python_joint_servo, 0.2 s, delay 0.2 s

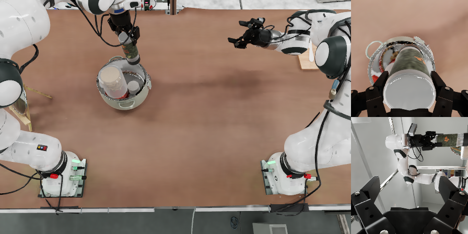R joints -2 25 -1 -121 97 69 -47, 522 -259 342, -8 94 34, -15 33 -93, 88. L joints -10 5 -25 -105 -1 109 -6, 486 203 324, -4 -4 -100, -47 -88 6, 66. Camera -223 -5 1148, 39 0 -92, 0 -100 0
right.servo_j([-0.032, 0.441, -0.019, -2.109, 1.689, 1.210, -0.815])
right.gripper.move(0.088)
left.servo_j([-0.170, 0.095, -0.429, -1.829, -0.018, 1.906, -0.097])
left.gripper.move(0.066)

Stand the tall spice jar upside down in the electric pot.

left.servo_j([-0.168, -0.006, -0.418, -1.971, 0.001, 1.966, -0.104])
left.gripper.move(0.026)
